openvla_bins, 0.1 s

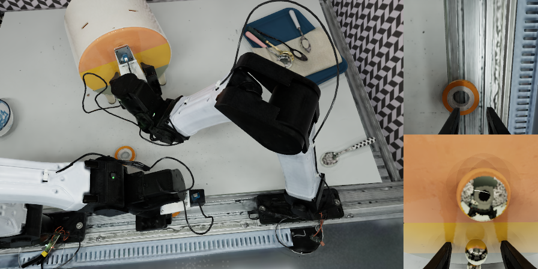R -180 -158 714, -39 -68 62, 91 -38 15, 62. L -81 177 658, 29 39 87, 9 90 -43, 31. Camera 713, -1 -42 -91

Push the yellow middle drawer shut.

128 128 128 128 128 128 175 128 128 128 128 128 128 87
